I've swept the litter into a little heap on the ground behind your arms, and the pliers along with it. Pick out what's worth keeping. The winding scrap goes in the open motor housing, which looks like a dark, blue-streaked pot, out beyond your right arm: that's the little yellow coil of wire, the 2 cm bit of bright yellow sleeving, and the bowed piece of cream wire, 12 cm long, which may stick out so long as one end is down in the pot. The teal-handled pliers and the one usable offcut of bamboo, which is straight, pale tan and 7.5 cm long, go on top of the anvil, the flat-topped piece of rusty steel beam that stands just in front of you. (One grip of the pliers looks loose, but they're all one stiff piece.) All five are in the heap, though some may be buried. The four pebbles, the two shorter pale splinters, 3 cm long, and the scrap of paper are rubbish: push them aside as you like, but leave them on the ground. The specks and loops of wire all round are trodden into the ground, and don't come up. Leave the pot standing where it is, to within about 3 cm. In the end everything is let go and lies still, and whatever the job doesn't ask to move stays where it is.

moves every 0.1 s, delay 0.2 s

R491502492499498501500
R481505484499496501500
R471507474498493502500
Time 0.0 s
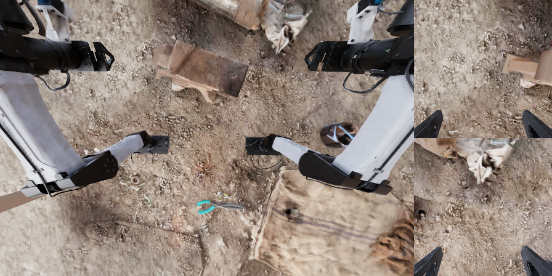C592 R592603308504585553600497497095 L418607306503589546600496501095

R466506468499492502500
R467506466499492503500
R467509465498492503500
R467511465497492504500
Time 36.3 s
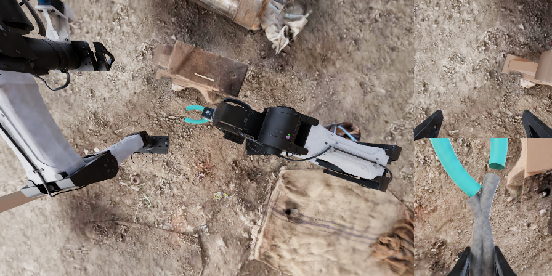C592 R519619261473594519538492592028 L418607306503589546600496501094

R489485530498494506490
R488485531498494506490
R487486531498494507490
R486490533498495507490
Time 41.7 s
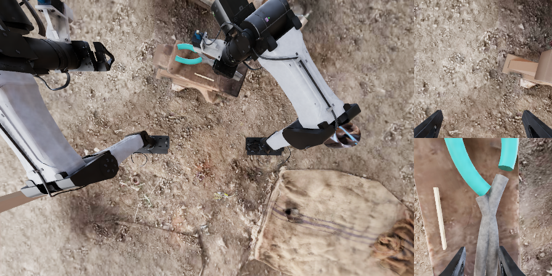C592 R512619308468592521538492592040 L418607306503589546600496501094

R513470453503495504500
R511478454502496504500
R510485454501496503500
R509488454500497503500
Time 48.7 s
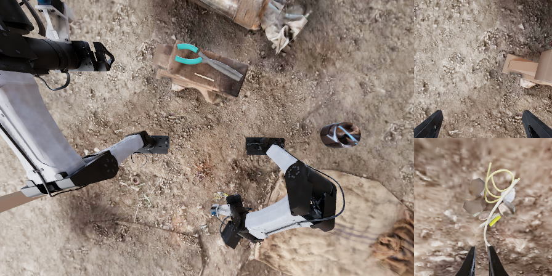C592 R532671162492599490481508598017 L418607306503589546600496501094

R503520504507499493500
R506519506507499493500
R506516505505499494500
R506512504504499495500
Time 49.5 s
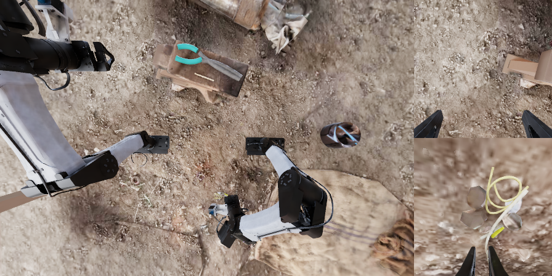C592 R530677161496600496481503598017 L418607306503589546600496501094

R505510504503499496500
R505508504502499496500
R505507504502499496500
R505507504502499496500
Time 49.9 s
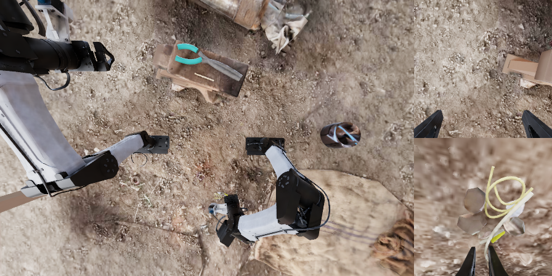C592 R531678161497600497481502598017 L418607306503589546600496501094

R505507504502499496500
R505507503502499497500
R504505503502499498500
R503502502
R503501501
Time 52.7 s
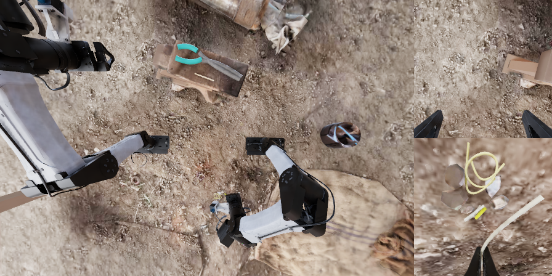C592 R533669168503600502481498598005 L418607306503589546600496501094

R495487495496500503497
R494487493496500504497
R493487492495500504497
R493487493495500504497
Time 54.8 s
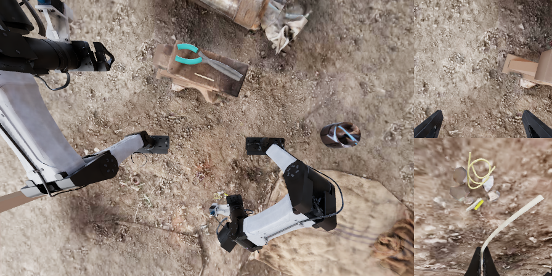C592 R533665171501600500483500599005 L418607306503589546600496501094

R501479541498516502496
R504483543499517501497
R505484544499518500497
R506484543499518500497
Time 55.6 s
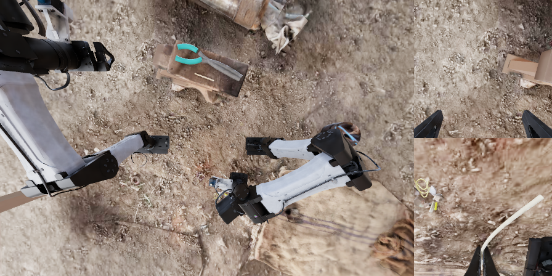C592 R530651198493600494519507598005 L418607306503589546600496501094

R508486543500517500497
R509486543500516500497
R509487542500515500497
R509487541500514500497
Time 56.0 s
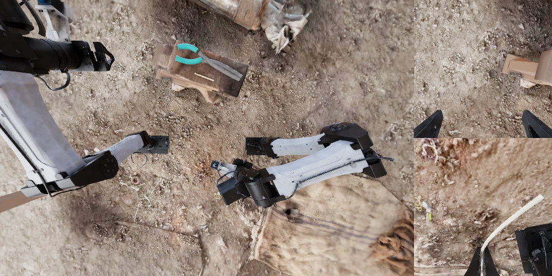C592 R530646213489599495540509591005 L418607306503589546600496501094

R509487541500513501497
R508486539500513502496
R507484538500512503497
R506482537501512503497
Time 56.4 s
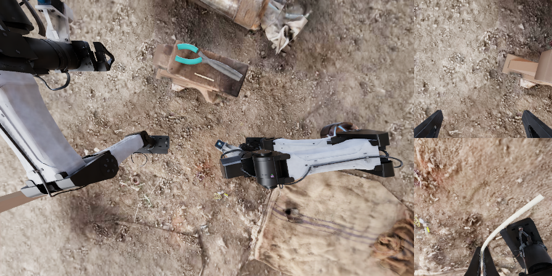C592 R532642228487599498557509581005 L418607306503589546600496501094

R504481536501512504497
R505482537501511504497
R506483538502512504497
R506484537502511504496
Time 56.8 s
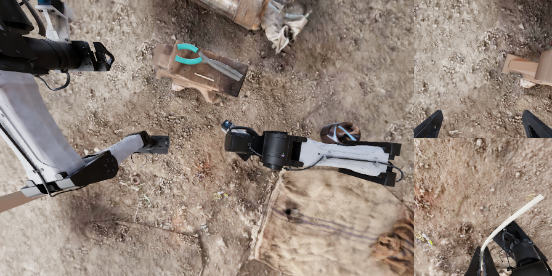C592 R534637242484599502572510569005 L418607306503589546600496501094

R509487536503511504497
R512490536503511504496
R514493535503511503496
R518494533504511503497
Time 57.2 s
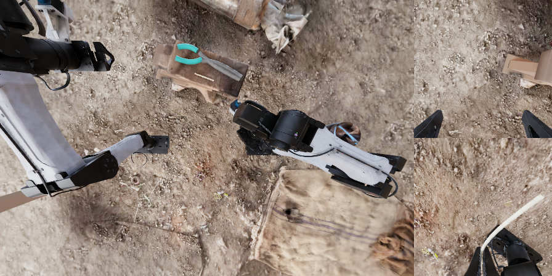C592 R538634256483598508583510555005 L418607306503589546600496501094

R521494532505511504497
R522495531505511504496
R525495528506511503497
R527497527506511503497
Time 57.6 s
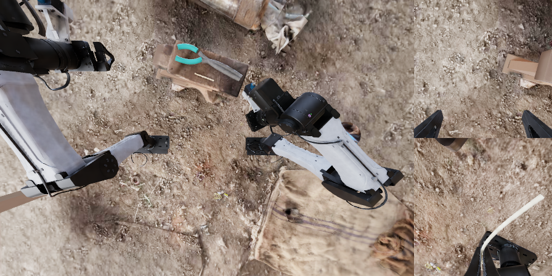C592 R547633268484598515592509538005 L418607306503589546600496501094

R527497525506511502496
R531498522507511502496
R532500519507511501496
R533500517506511500496
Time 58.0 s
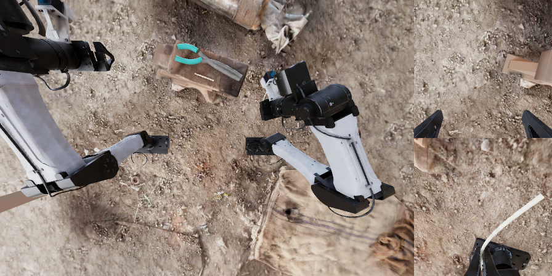C592 R559632276487597521597508521005 L418607306503589546600496501094

R534500513506511500497
R536500511506511499496
R536501509507511499496
R536502504507510498496
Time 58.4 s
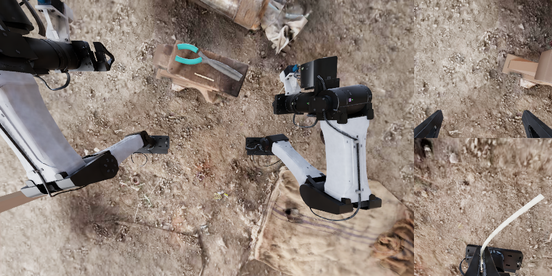C592 R573632280494596527600506502005 L418607306503589546600496501094

R537503500506511497496
R535503498506510497496
R536504497506510496497
R537505496505511496496
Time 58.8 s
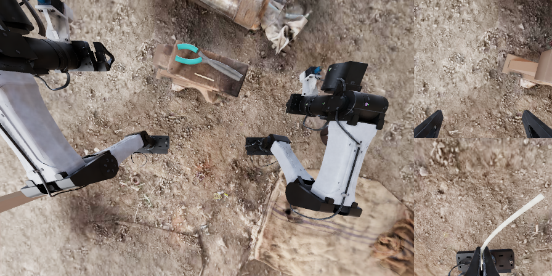C592 R587633279503595531599503484005 L418607306503589546600496501094

R536505496505510495496
R537504496505511495497
R538505495505511494496
R538504495505511494496
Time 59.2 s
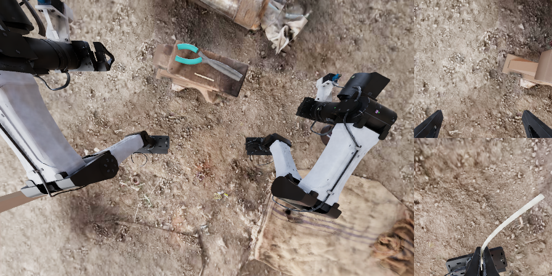C592 R600635274512594531595499467005 L418607306503589546600496501094

R539505495504511494496
R541504495504511494496
R541506495504511494497
R542506494504512494496
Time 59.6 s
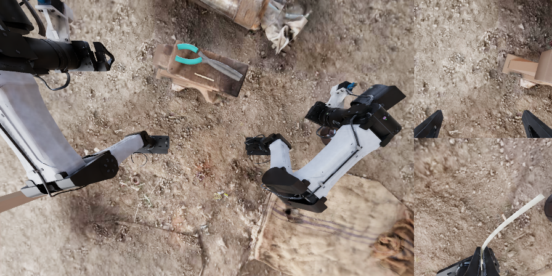C592 R613636270522593529587495451005 L418607306503589546600496501094

R544506493504512494496
R545505493504513494496
R546506493504513494496
R546505493504513494497
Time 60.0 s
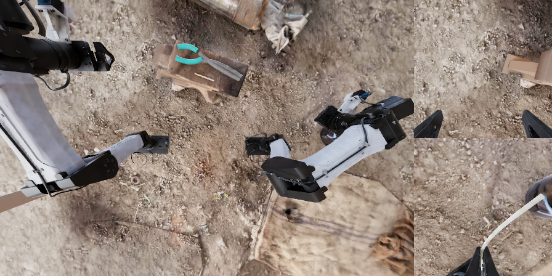C592 R626639264530592525577492436005 L418607306503589546600496501094

R547505492504514494496
R548505492505514494497
R550503492506515493496
R551500492506516492497
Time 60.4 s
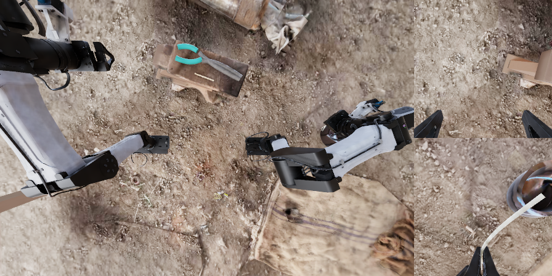C592 R638642259534592520566492425005 L418607306503589546600496501094

R553498492506516492497
R555496491506516491496
R556496490506515491496
R555498490505513491497
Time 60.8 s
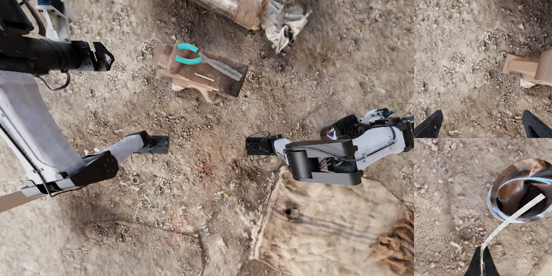C592 R651646254538591516552493415005 L418607306503589546600496501094

R555499490504510492496
R553500490503508492496
R543510493503506492496
R532518497503504493496
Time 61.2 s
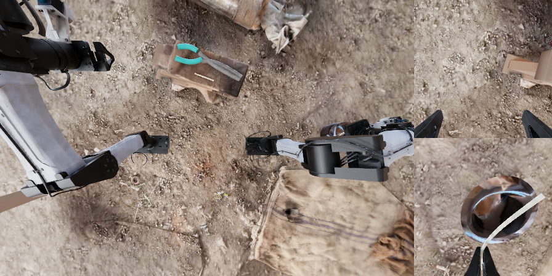C592 R665649249542590512542493409005 L418607306503589546600496501094

R523522500502502494496
R517523501502501495496
R514516501502501495496
R513512501502501495497
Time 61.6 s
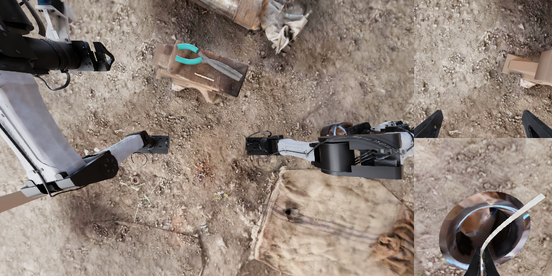C592 R670656248544589511539492408005 L418607306503589546600496501094

R511516501502501496497
R507517501
R508513501502501497496
R508510502502501496496
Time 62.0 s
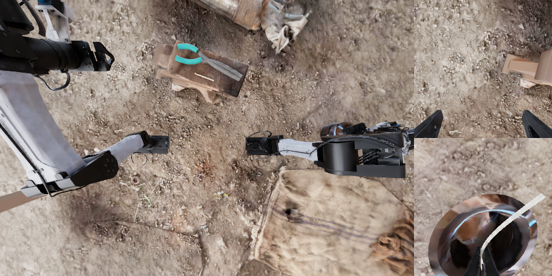C592 R671660247545588511539492408005 L418607306503589546600496501094

R508508502502501497497
R507508502502500497496
R507508502502500497497
R506508502502500497496
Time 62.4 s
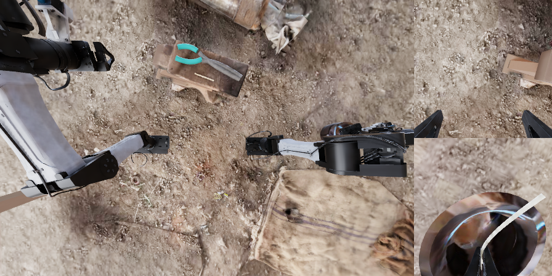C592 R672662247546588512539492408005 L418607306503589546600496501094

R506506502
R506504502
R506502502
R505502502
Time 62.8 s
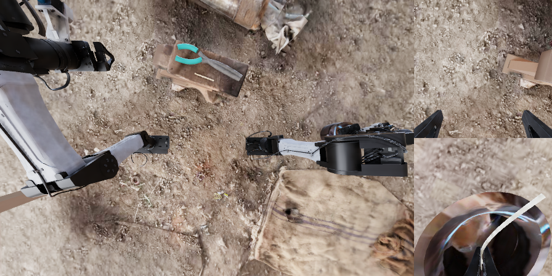C592 R672663247547588511538492408005 L418607306503589546600496501094

R504503503
R504503503
R503502502501500499514
R503501502501500499513
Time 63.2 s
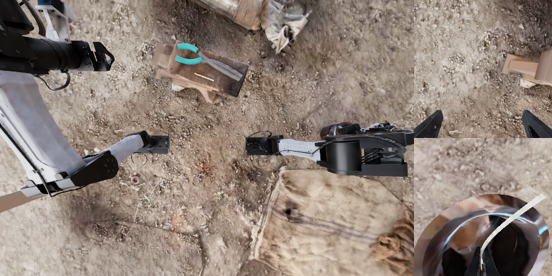C592 R673664247547587511538491408005 L418607306503589546600496501094

R502500502501500500510
hold
hold
hold
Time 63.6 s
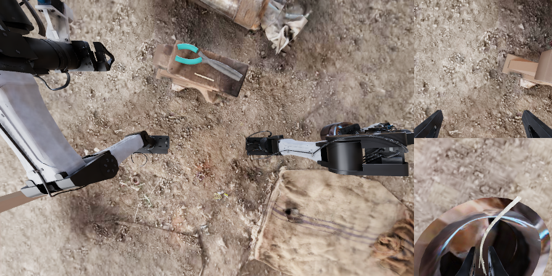C592 R673664247548587512538491408017 L418607306503589546600496501094

R500498501
hold
hold
hold
hold
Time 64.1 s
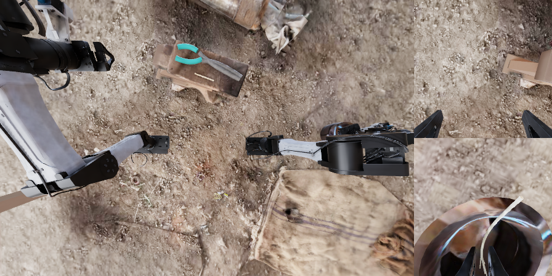C592 R673664247548587512538492408017 L418607306503589546600496501094

hold
R501498500
R501498500
hold
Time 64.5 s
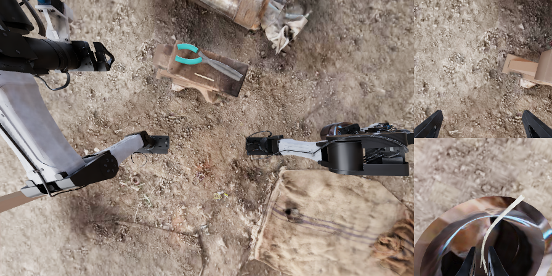C592 R673664247547587512538492408017 L418607306503589546600496501094

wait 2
R499493500
R498486499
R494472498499500499500
R491461498499499498500
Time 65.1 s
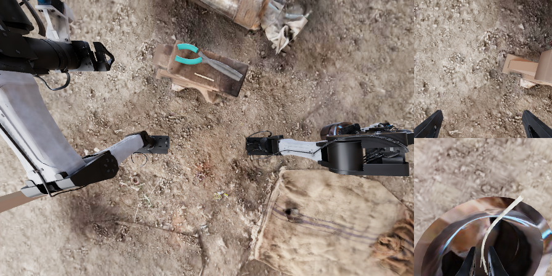C592 R673664247547587512538492408017 L418607306503589546600496501094

R484455500498496498500
R477457502497493499500
R464472507495488502500
R455484512494483503500
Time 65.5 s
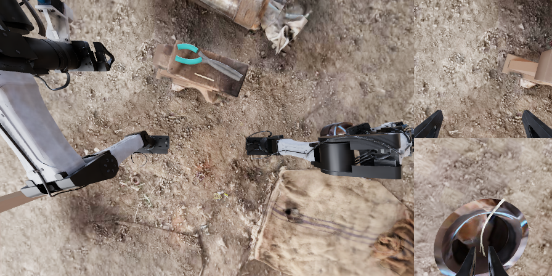C592 R671650247550586513539491408017 L418607306503589546600496501094

R455493515493481503500
R452499516493479504500
R451502516492478504500
R459503513493480503500
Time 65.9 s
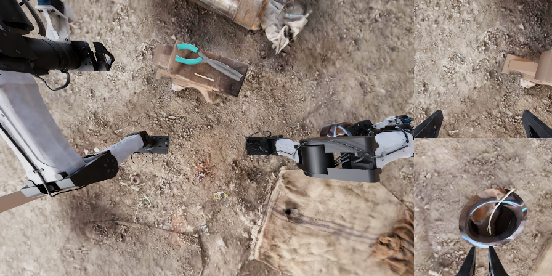C592 R660644252548586516552487416017 L418607306503589546600496501094

R458502514493479503500
R457502514493478503500
R461504512494481503500
R458503512494480502500
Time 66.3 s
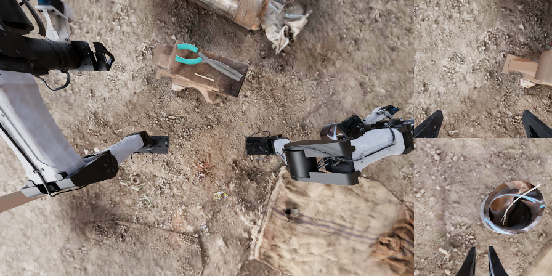C592 R649642257543588521568484428017 L418607306503589546600496501094

R456503512494479502500
R461504511494481503500
R460503510494480503500
R458504510494479503500
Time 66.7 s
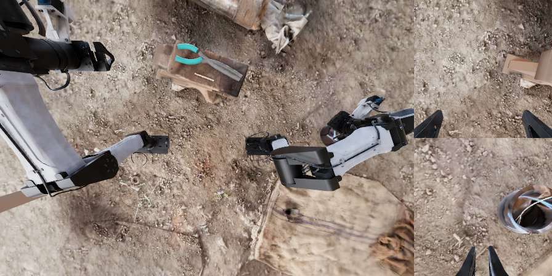C592 R637640263539588526581481444017 L418607306503589546600496501094

R463504508495481503500
R460504508495481503500
R458504509495479504500
R462505509496481503500
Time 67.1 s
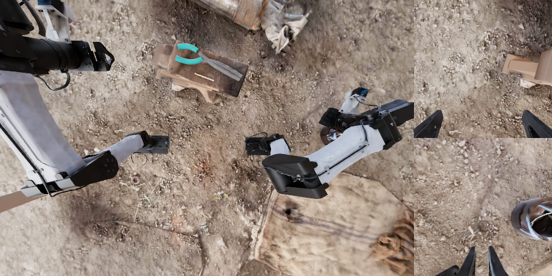C592 R627639267533589530589480460017 L418607306503589546600496501094

R461504507496481503513
R459503508496480504513
R464504507496482504507
R463502507496482503500
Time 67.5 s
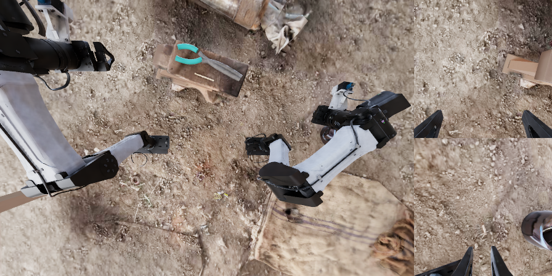C592 R617638271526590535596481477026 L418607306503589546600496501094

R461500508497481503500
R467499507498483502500
R467497506498484502500
R465496507498483503500
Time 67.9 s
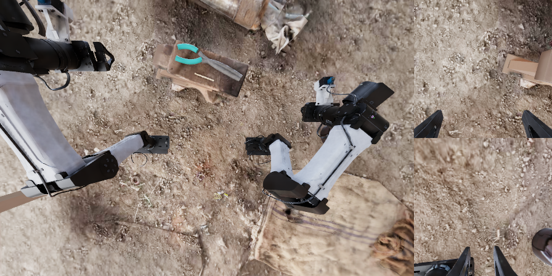C592 R602638276513592537599484503029 L418607306503589546600496501094

R469496506498485502500
R468497505497485502500
R464498506497484503500
R469499504497486502500
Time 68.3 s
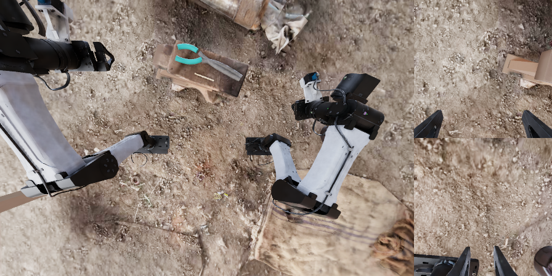C592 R592636279505592538597486520029 L418607306503589546600496501094

R469499502497486502500
R466498502497484501500
R470498501497486501500
R468500497497485501500
